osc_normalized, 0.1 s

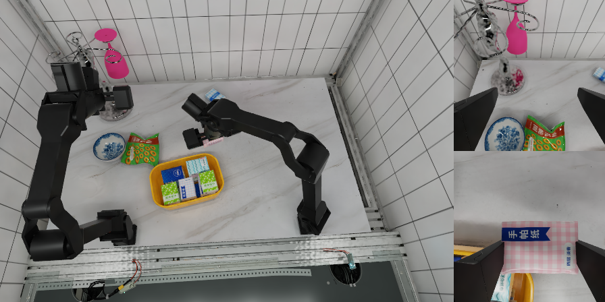R 299 9 121, 33 12 -94, 32 -95 -1, 65. L 351 306 306, 79 1 -62, 1 -100 -1, 86. Camera -169 -16 893, 47 -3 -88, -6 -100 0

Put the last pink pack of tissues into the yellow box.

[-0.111, 0.150, -0.002, 0.009, 0.000, -0.029, -0.39, 0.000, 0.000, 0.000, 0.000, 0.000, 0.000, -1.00]
